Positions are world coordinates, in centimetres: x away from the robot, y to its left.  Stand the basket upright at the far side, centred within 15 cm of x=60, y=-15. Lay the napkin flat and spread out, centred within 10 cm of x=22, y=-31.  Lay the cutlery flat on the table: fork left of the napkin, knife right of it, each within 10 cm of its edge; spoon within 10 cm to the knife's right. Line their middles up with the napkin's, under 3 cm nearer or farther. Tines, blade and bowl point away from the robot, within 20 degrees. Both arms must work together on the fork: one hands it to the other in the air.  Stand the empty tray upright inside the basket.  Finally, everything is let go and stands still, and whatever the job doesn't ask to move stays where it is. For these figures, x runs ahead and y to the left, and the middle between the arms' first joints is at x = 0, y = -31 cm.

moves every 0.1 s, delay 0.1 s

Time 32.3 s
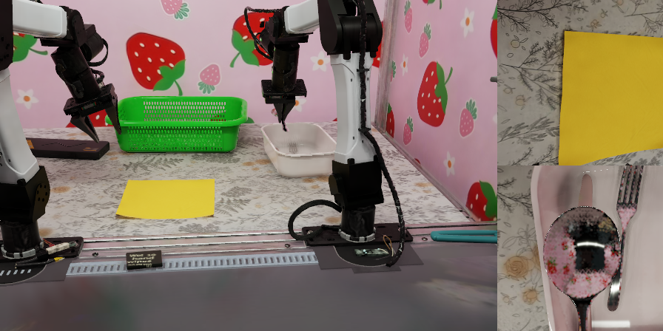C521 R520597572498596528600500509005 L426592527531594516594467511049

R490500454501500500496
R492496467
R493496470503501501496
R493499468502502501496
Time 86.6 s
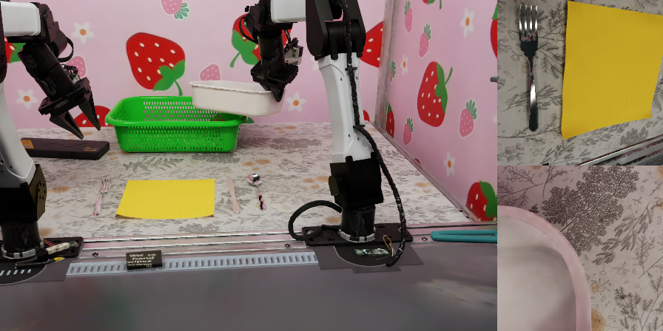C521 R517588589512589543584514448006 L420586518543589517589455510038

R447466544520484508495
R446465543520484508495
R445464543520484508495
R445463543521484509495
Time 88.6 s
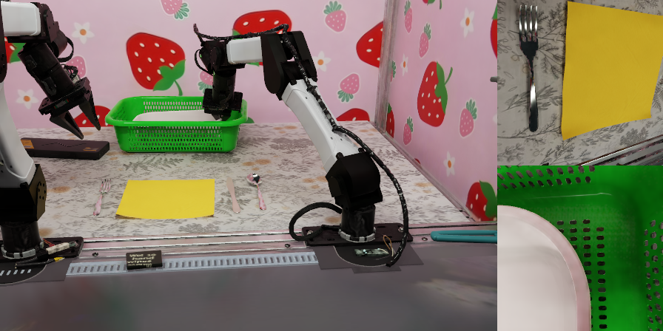C521 R480612614491586551599512498006 L420587518543589517589455511038

R487498510505501506495
R488499509504501505495
R489501508504502504495
R491502507504502504495
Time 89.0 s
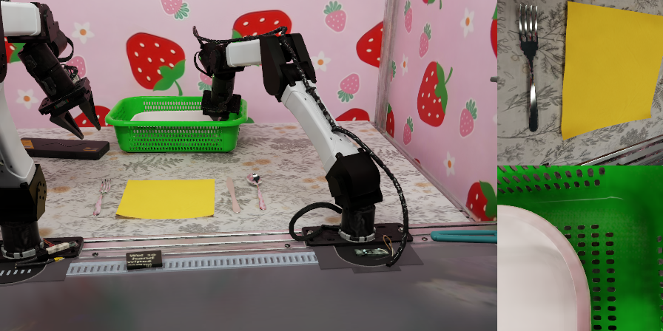C521 R479613615489585551599514499006 L420587518543589517589455511038

R492503505503502503495
R493505504503502503495
R494507503502502502495
R494509502502502502495
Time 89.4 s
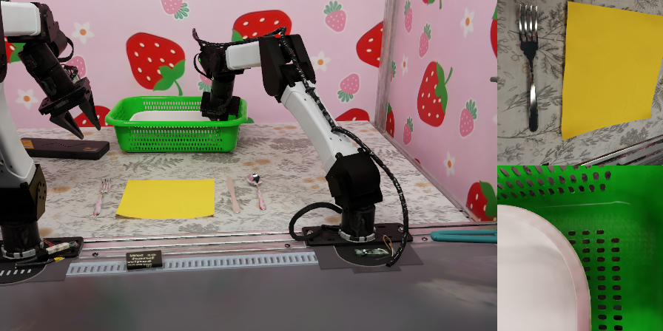C521 R478615616488584553599515499006 L420587518543589517589455511038

R495509500
R496508498
R496508497
R496508497
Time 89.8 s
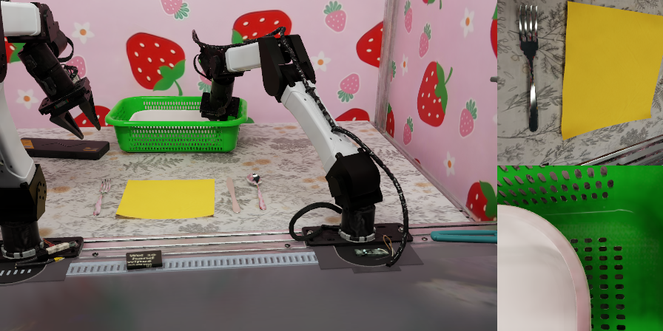C521 R477615617487582555599516499006 L420587518543589517589455511038

R496508497
R496508497
R496508496
R496508497
R496508497
R496508497498502501519
R496508497498502501519
R496507497498502501514
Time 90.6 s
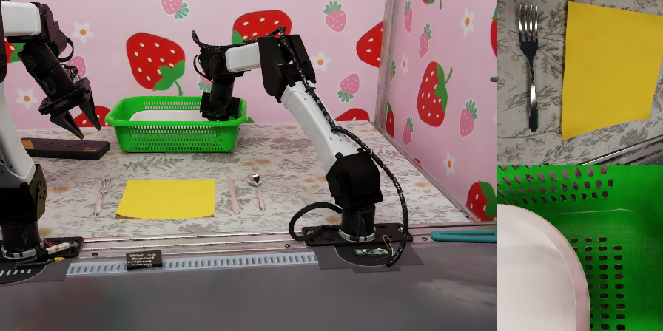C521 R478616617488583554599515499017 L420587518543589517589455511038

R495500499
R494496500501502503500
R494496500501502503500
R496485500502502503500
R498473500502501503500
R502453500503501504500
R505432500505502505500
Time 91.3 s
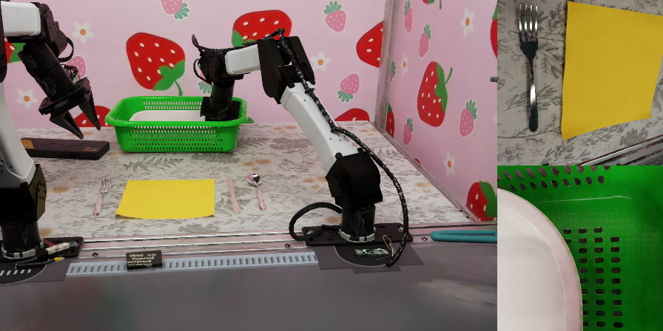C521 R478618615489585551599513499024 L420587518543589517589455511038

R506414497507501506500
R504419499509502506500
R507410495510502507500
R505427498509502507500
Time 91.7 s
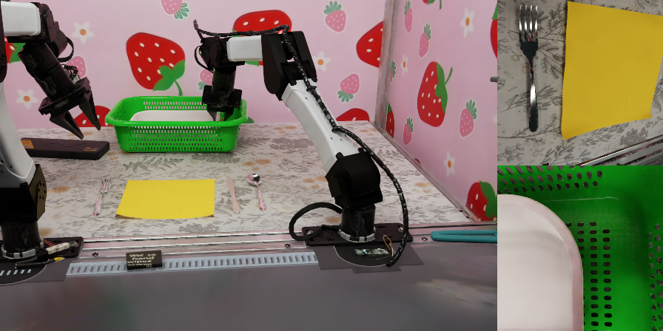C521 R480606613489585551599514499024 L420587518543589517589455511038

R506437487507502506500
R507444476506502505500
R508448466505502504500
R505446467507502506500
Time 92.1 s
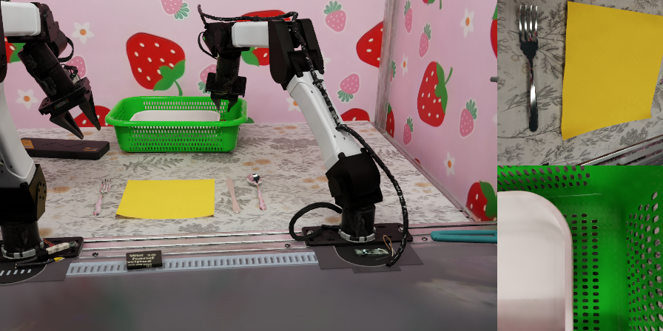C521 R484599607490586549599512499024 L420587518543589517589455511038

R500448472509502506500
R496454477509503507500
R495459484509503507500
R496463490509504507500
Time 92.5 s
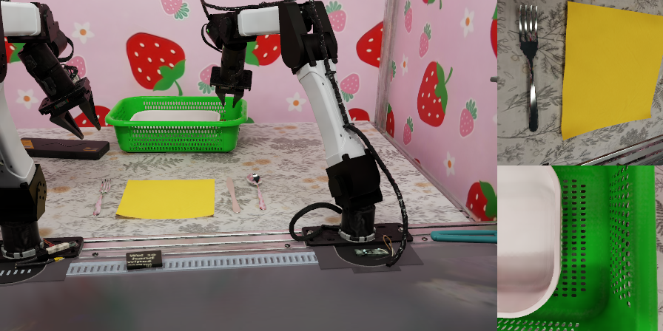C521 R487593595490587547599511501024 L420587518543589517589455511038

R497464493509504506500
R496463495510504506500
R495463496510504507500
R495463497510504507500
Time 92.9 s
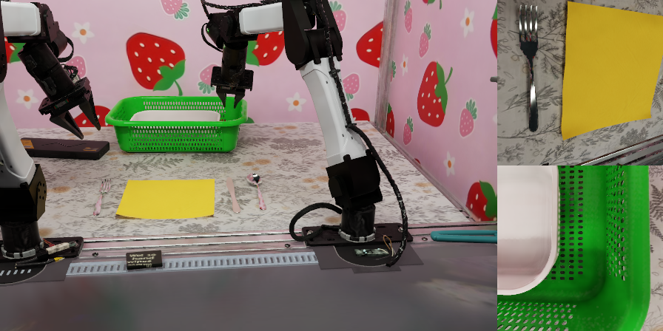C521 R488592590490588547599511501024 L420587518543589517589455511038

R496463498510504507500
R496464498509504507500
R495465498509504506500
R495466500509504506500
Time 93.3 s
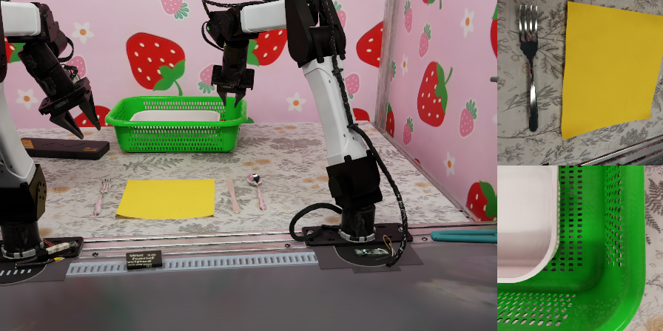C521 R488591589490588547599511500024 L420587518543589517589455511038

R495468501509504506500
R496469502508504506500
R496469503508504506500
R496469503509504506500
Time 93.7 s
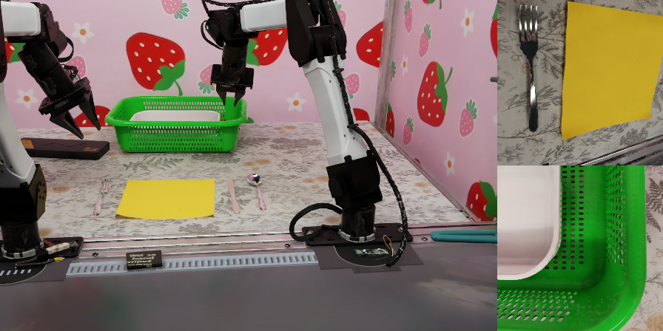C521 R488591588490588547599511500024 L420587518543589517589455511038

R496469503509504506500
R496469503509504506500
R495468504509504506500
R495468504509504507500
R495471504508503506500
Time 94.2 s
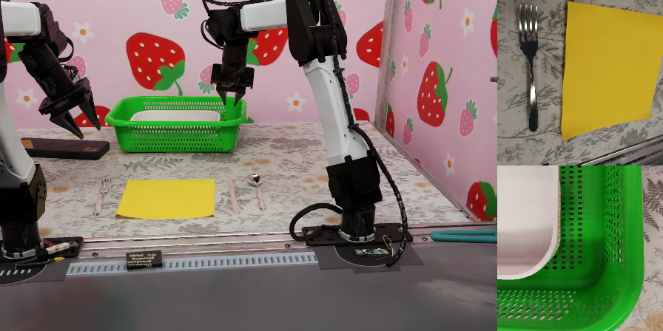C521 R488589588490587548599512500024 L420587518543589517589455511038

R496476505507503505500
R496479504506503504500
R496480504506503504500
R495480504506502504500
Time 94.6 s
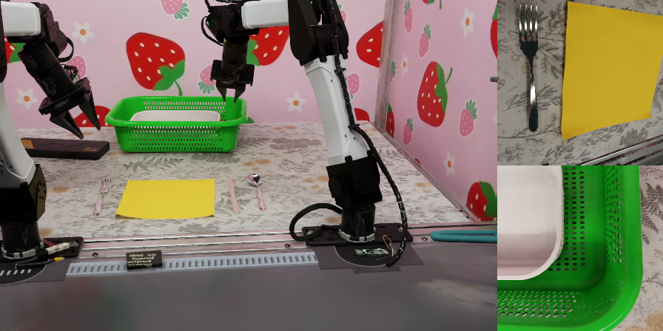C521 R488588588490586549599513499024 L420587518543589517589455511038

R495480504506502504500
R496480504506502505500
R496480504506502505500
R496480504506502504500
R496480504506502504500
R496480504506502504500
R496480504506502504500
R496480504506502504500
R496481504505502504500
R497484504505501504500
R497489504503501503500
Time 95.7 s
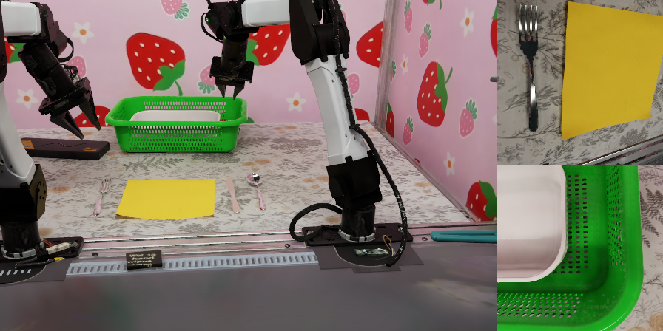C521 R487585588489585552599514498024 L420587518543589517589455511038

R498493503
R498496502
R499496503
R499496502
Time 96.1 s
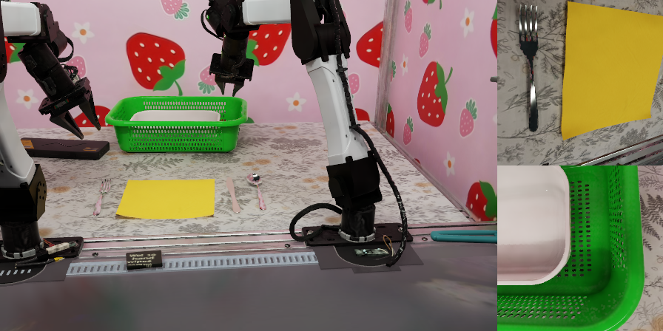C521 R487584588488584553599516498024 L420587518543589517589455511038

R499496502
R499497503
R499496502
R498496502
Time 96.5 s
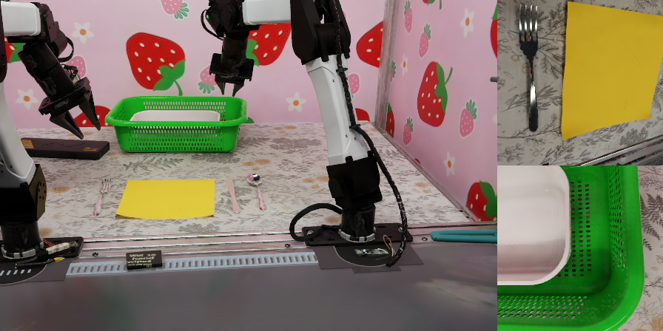C521 R487584588488584553599516498024 L420587518543589517589455511038

R499496503
R498496503
R498497502
R498497502
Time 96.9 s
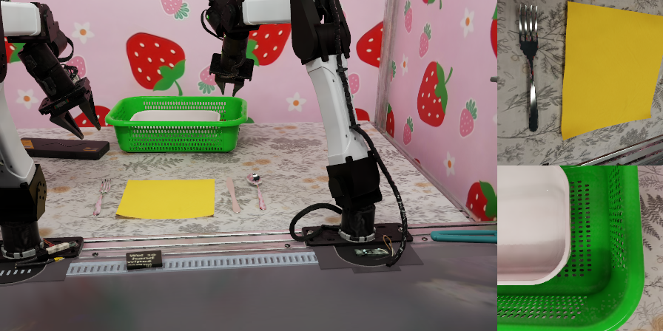C521 R487584588488584553599516498024 L420587518543589517589455511038

R499497502
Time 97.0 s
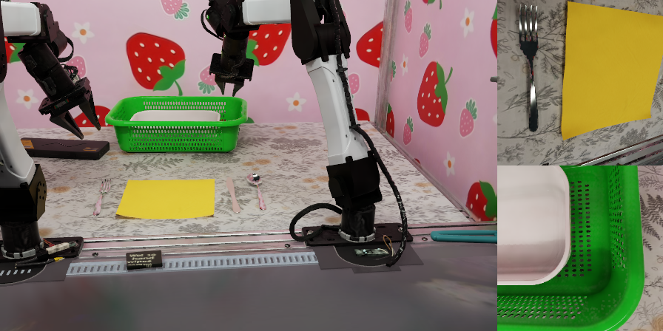C521 R487584588488584553599516498024 L420587518543589517589455511038

done
